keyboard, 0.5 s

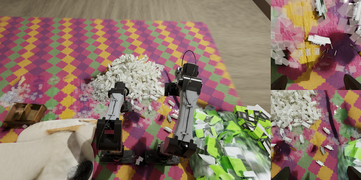R 231 681 461, 0 89 46, 100 1 -3, 92. L -73 884 437, 0 100 8, 98 -2 17, 91. Camera 986, 2 82 57, 100 -2 0

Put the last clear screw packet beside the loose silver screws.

L> a2
